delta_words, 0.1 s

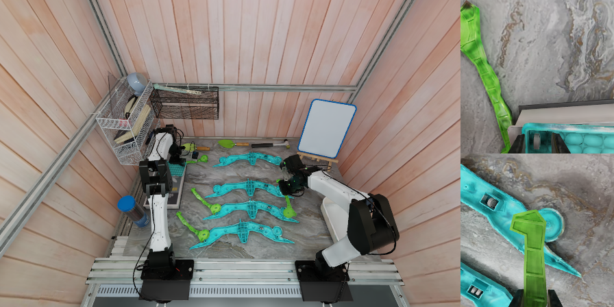R 272 794 449, -7 96 29, 97 0 23, 16. L -248 820 627, 21 97 8, -11 10 -99, 21. Camera 886, 1 76 65, 100 -1 0

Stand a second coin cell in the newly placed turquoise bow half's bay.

R right 0 tipaway 0 close 16 L up 2 near 1 tipaway 0 open 1
